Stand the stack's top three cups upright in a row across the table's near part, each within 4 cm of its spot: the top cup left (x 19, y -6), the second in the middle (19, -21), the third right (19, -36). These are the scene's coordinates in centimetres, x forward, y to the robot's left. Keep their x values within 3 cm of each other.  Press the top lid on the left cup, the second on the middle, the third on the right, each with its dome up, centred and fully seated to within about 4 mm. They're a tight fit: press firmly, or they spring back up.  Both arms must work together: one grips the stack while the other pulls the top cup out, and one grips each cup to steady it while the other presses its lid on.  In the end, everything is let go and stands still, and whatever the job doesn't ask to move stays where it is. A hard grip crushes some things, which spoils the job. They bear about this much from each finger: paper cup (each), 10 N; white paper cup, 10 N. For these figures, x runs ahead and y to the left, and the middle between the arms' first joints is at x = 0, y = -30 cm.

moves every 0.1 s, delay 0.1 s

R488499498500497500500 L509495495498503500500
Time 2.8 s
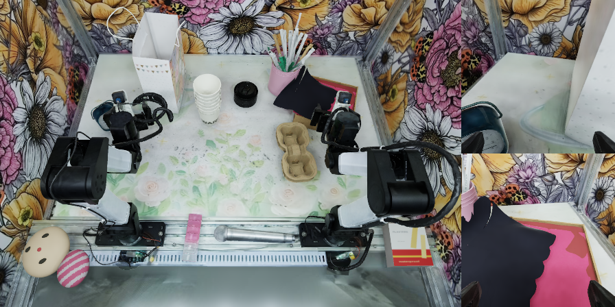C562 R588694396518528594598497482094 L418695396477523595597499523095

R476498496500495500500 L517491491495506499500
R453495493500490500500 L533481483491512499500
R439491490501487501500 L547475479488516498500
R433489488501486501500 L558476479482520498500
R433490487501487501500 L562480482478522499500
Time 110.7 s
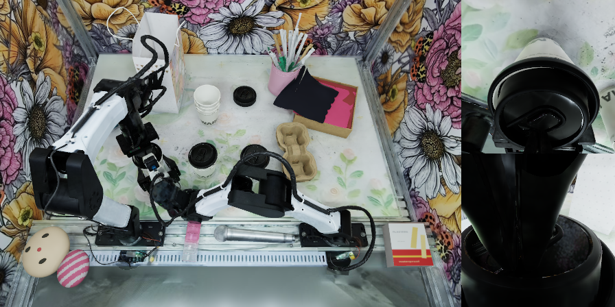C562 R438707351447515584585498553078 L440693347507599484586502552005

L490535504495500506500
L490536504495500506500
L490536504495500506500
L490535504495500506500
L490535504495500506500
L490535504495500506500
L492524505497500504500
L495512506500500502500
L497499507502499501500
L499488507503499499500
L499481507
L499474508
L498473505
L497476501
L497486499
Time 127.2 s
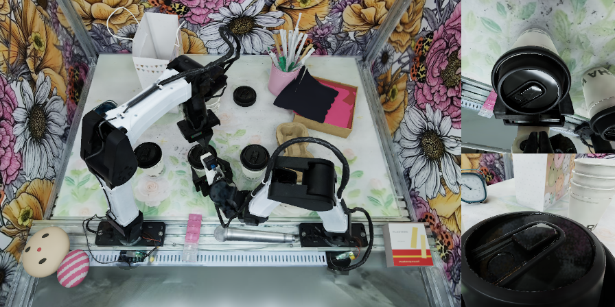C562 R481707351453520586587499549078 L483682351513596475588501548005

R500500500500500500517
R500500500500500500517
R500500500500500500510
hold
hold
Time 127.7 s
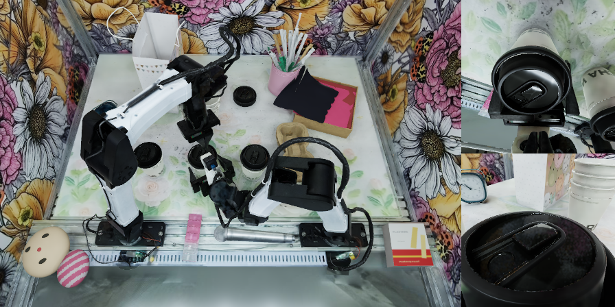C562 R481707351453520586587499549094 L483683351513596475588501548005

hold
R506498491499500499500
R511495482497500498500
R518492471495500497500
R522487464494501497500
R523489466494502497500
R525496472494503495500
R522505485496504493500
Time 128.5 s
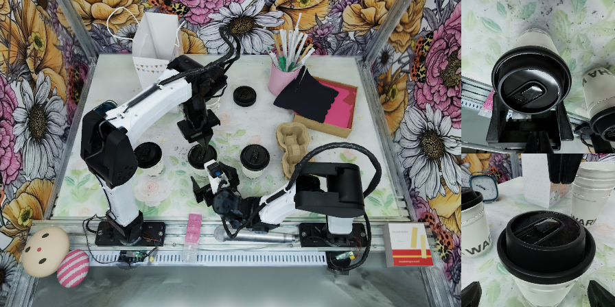C562 R484701340450524583586502551094 L483683351513596475588501548005

R518509493498504493500
R514509499499504494500
R512506499500503496500
R510503499500502497500
R509501499
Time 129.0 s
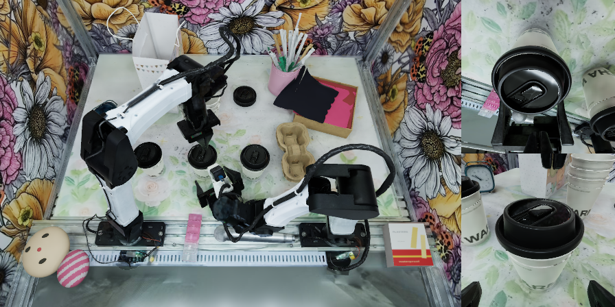C562 R487703338453529583587500550094 L483683351513596475588501548005

R507500499
R504498499
R502499499
hold
hold
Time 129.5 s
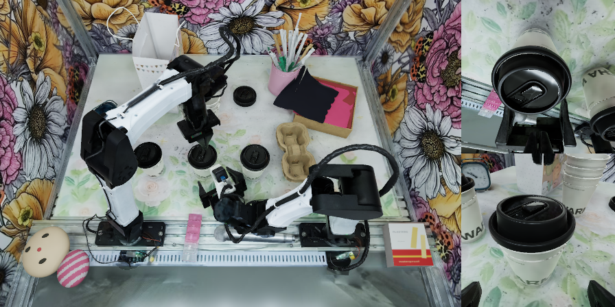C562 R489703337454530584588498548094 L483683351513596475588501548005

hold
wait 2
R507491497497500498460
R515483493493501496460
R529467487486501493460
R539460483481501489460
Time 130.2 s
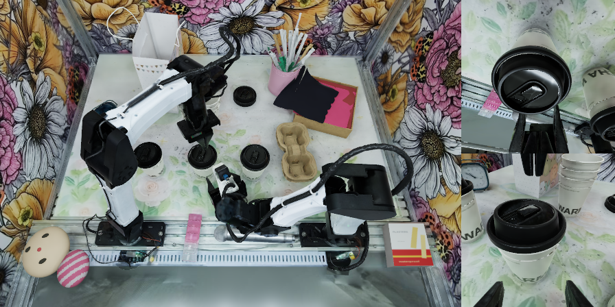C562 R492698336455532583588500548050 L483683351513596475588501548005

R546462487471504482462
R552473493462508474481
R552495506452512467500
R554508516444517464500
R553513519438521467500
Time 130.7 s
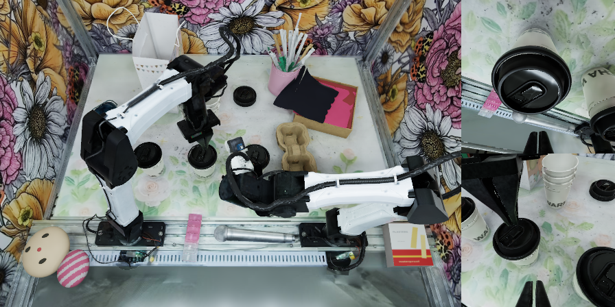C562 R502675337464560571592508539005 L483683351513596475588501548005

R549518511435521472500
R542525497439521480500
R535523489444524487500
R526520485451528494500
R520515487457531499500
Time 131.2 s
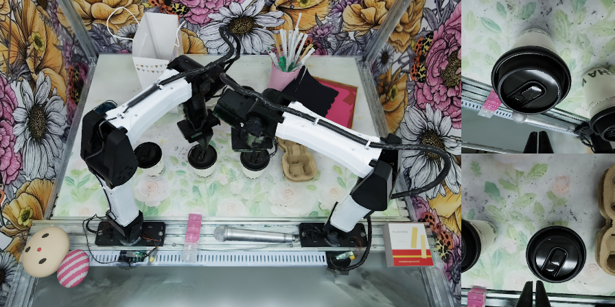C562 R516678350499598518600501498005 L483683351513596475588500548005

R515513490461534503500
R512511492464535506500
R507508494469531507500
R503506494474526508500
R498503492481516506500 L501498496504507502540
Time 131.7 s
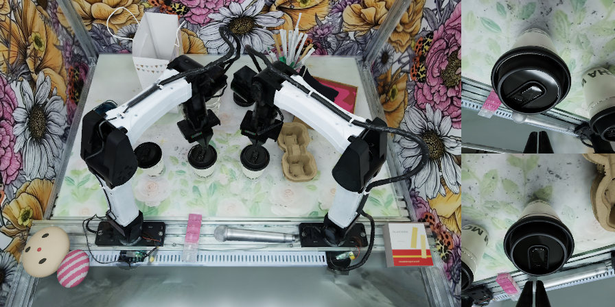C562 R521682352494599487592500460005 L483683351513596475588500548005

R496501491487509504500 L501497493509513505540
R497502491490504501500 L502493487519525507540
R499503492491503500500 L500489483528534508540
R500503493492502499500 L497485481535540506540
R501503494492501499500 L495484484539542504522
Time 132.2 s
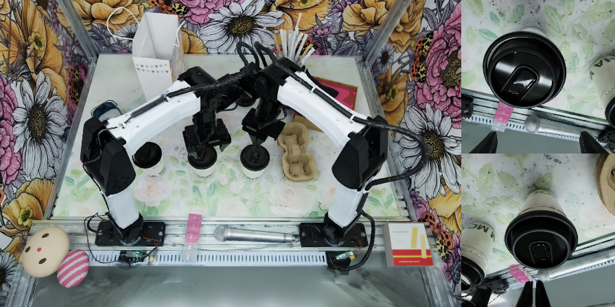C562 R520682351487597480587501451005 L487681342501600493598500518087

R501502496494501499500 L501488490543540500507
R501500498496501500500 L509493494546538497500
R501498499 L526501496550532492500
L541505499554527486500
L556509502556520479500
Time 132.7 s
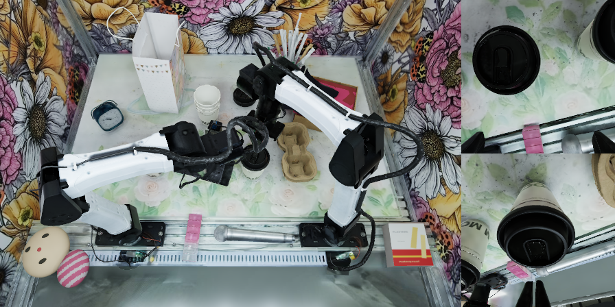C562 R521682350487596474586498450005 L488682331510593536595502468094

L566509505557514473500
L562509512550508470500
L554507517543504469500
L539505521532500472500
L529504521525498475500
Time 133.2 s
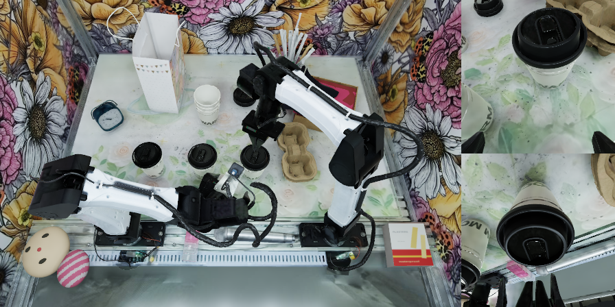C562 R521682349487596474586498450005 L505698328538559571584510447094

L521502518519498478500
L516498516515498480500
L512488512510498483500
L507483509507497486500
L504480508505497489500
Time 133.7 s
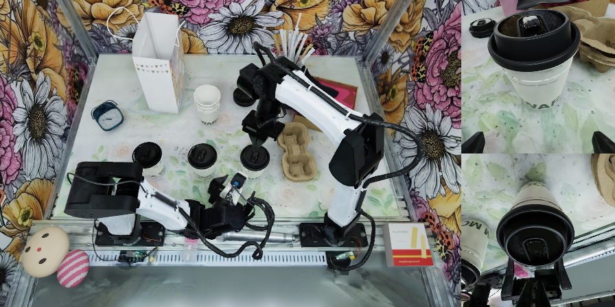C562 R521682349487596474586498450005 L511706331547539579584507447094

L500486507504497492500
L497490507503497495500
L496493507503497497500
L495495506502498498500
L497497503
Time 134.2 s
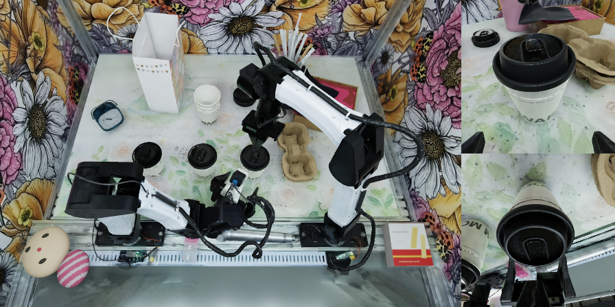C562 R521682349487596474586498450005 L512703333548533581585503448094

L498498501
L500497500
hold
hold
hold
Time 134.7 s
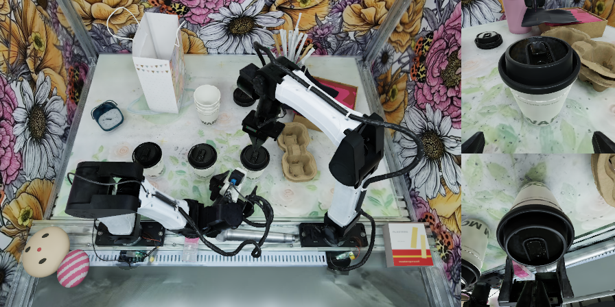C562 R521682349487596474586498450005 L511702333548532582586503449094

hold
hold
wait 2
R500505500 L504506506502500499500
R500510499 L508510512504500498500
R501513499 L513513517506500497500
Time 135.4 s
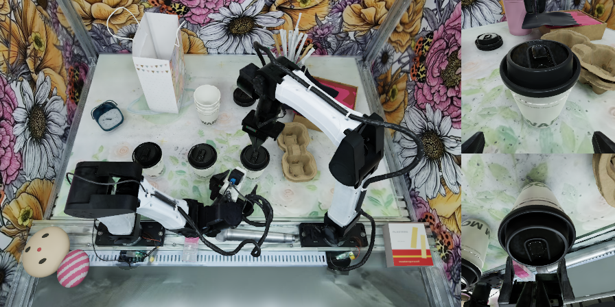C562 R520683350487596475586499450005 L511703335547530583587502450094

R503515497 L517513518506501496500
R502510498 L519505516505503495500
R502505498 L520498515504503493500
R501501498 L521494513503504493500
R502501497 L522494513503504494500
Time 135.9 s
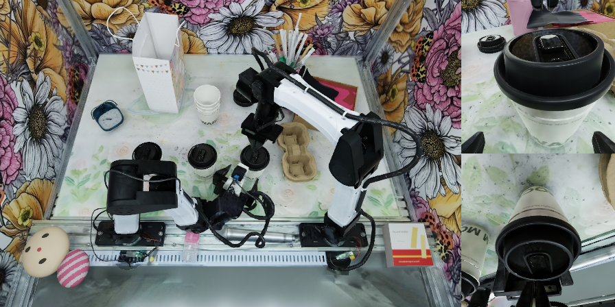C562 R520686350487596474586498450005 L513708342545526585587505452094

R503501496 L521496513502504496500
R503500496 L519498513501503497500
R503499496 L517499511500503498500
R502498498 L516500510500503498500
R502498498 L513502505500504499500
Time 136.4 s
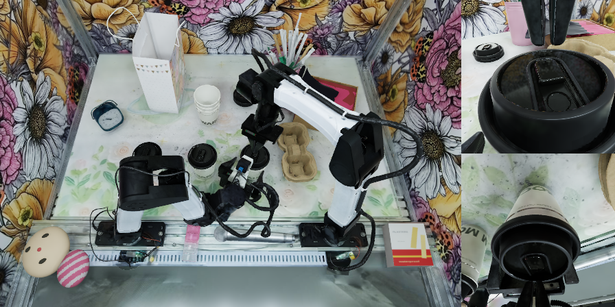C562 R521687350487596474586498450005 L517707348546523586588503452094

L511503502500504499500
L510503499500503499500
L509502499
L508503499
L509502499
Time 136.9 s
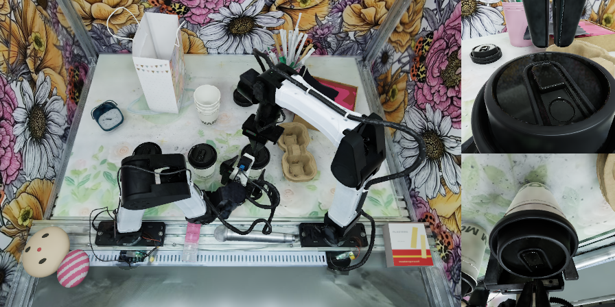C562 R521686349487596474586498450005 L519707349547523585587503451094

L507502499
L505500499
L503499499
hold
hold
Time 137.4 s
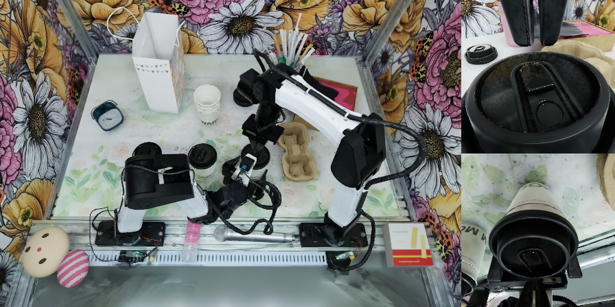C562 R521686349487596474586498450005 L520707349549522584586502449094

hold
hold
L500501500500500501495
L499501500500500501495
L499501500500500501495
L500501500500500501495
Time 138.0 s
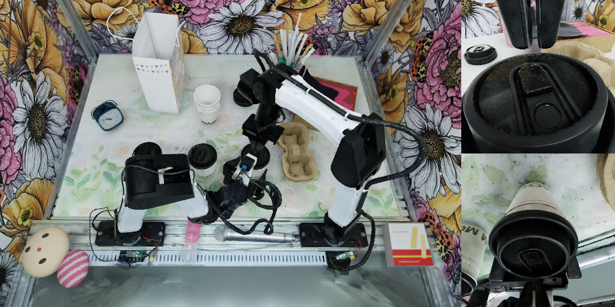C562 R521687349487596474586498450005 L521707349549522584586502449089

L500501500500500500495
L499501500500500500495
L499501500500500500495
L500500500500500500495
L500500500500500500495
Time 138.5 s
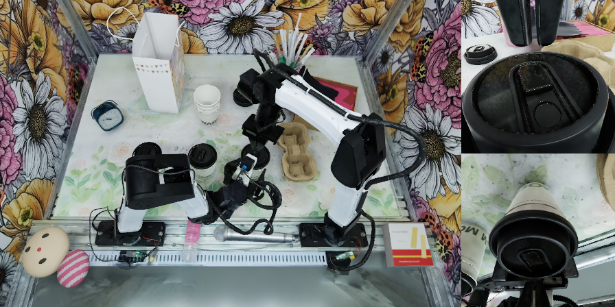C562 R521687349487596474586498450005 L521707349549522584586502449080

hold
hold
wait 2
R500505500
R500509501
R500512502
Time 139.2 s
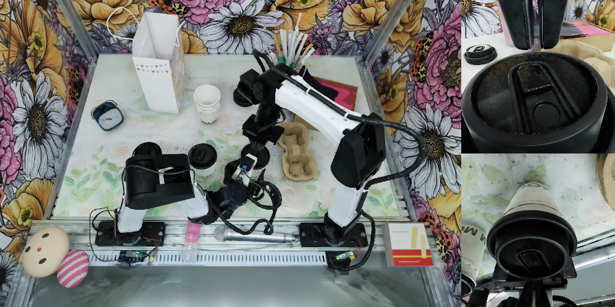C562 R521687349488596473586497450005 L521707349549522584586502449077

R498512505
R498519507502500500500
R499525508502499498500
R503532509502499494500
R507538511502498490500
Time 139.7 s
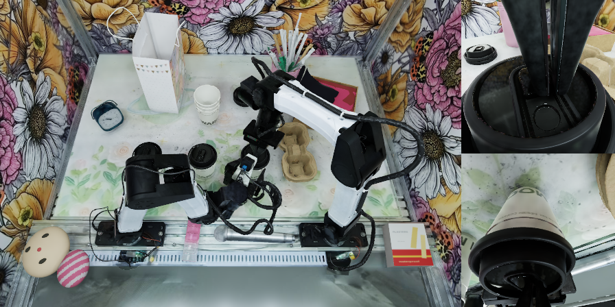C562 R523692348489595472586495450005 L521707349549522584586502449077

R513548511501498486500
R518557512500497482500
R520561512500497480500
R522564513501496479500
R522560513502496480500
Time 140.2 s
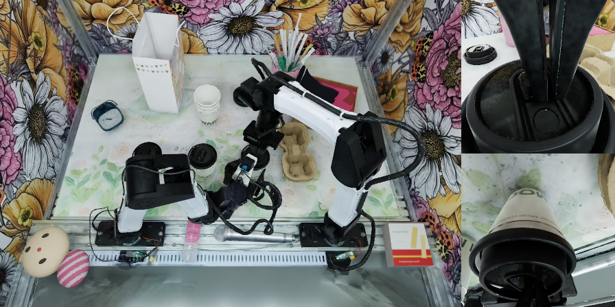C562 R523693348489595472586495450005 L521707349549523584586503449077

R522559513501496480500
R522559513501496480500
R522559513502497480500
R522558513501497480500
R522558513501497480500
R522558513501497480500
R522558513502497480500
R522558513501497480500
R522558513501497480500
R515540511502498486500
R507521509503499492500
R500501507503499498500
R494485505502500502500
R494479505502500502500
R495472505
R497473502
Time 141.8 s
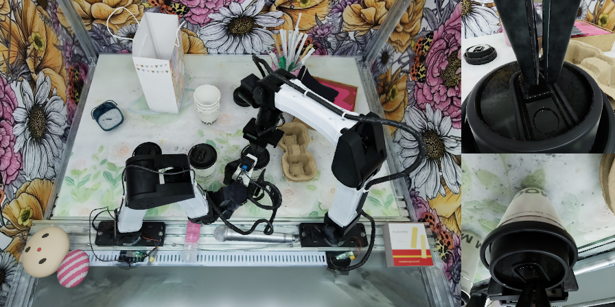C562 R522690350487596474586498450005 L521707349549522584586503449077

R500477499
R501486498
R501494498
hold
R498501501
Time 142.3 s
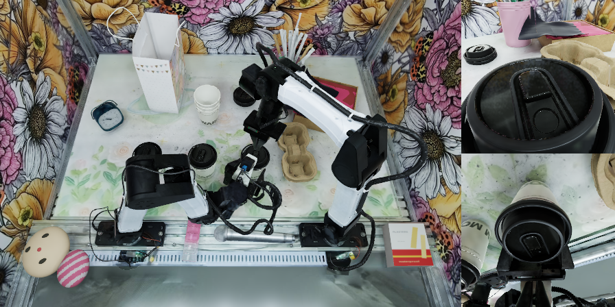C562 R522682349486596475586499450005 L521707349549522584586502449077

R497501502
R497501502
R498501501
hold
hold
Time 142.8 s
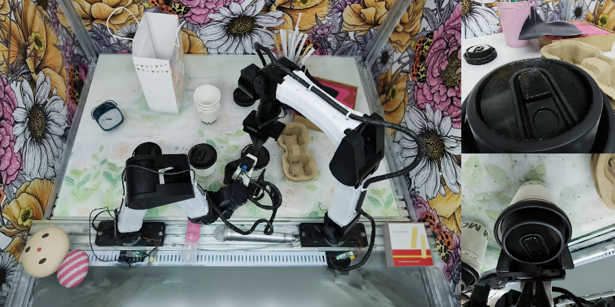C562 R521683350487596474586498450005 L521707349549522584586502449077

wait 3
R510495502503500498500 L499500500500500500517
R520490504506500497500 L499500500500500500517
R536482506511500494500 L494496490498500501510
R549474508515500493500 L489493480496500502500
R550473506516500492500 L480489470495500503500
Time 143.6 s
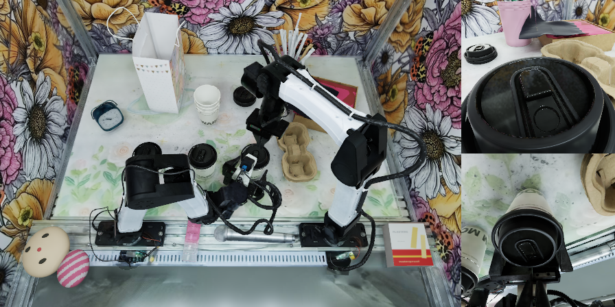C562 R526681352490597478586498449005 L520707348549523584586502449094

R546477502513499492500 L477486463494500504500
R532489498507498492500 L475491466494498505500
R522498496502498493500 L474497471494497507500
R515501494499499495500 L477506484496496508500
R513501493499499496500 L480510494498497508500
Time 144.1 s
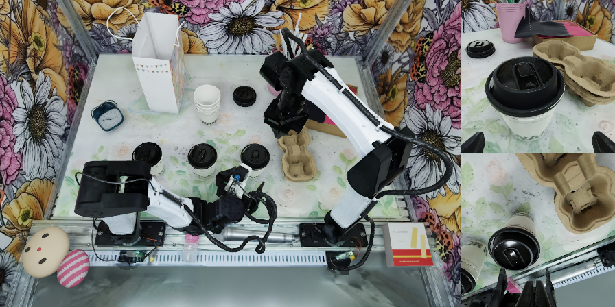C562 R536674355494600493586502449005 L516699335552528581585497447094

R512501493499500496500 L485511500499497507500
R511500493499500496500 L489508500500498505500
R509498493 L492503500500498503500
R507497494 L493501500
R506498494 L495500500
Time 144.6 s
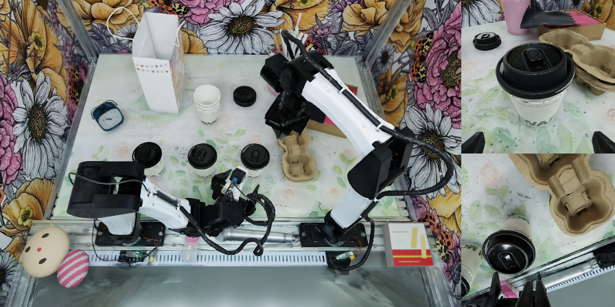C562 R537674354496600494586500450005 L512702334547532582586502449094

R505499495 L497499499
R504501495497500499500
R503501495497500499500
R503501495497500499500
R502500495497500499500
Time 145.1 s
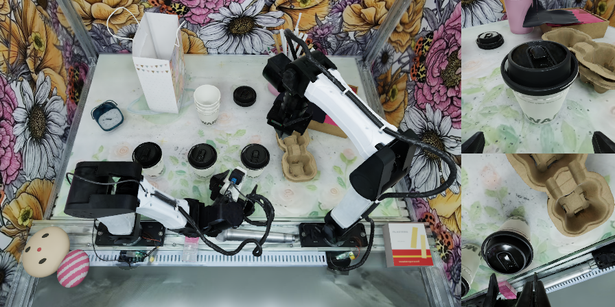C562 R538674354496600494586500449005 L511702334547533582586503450094

R502500495497500499500
R502500495
R502500495
R502500495
R502500495
R502500495
R502500495
R502500495
R503500495
R503500495
R503500495
R503500495
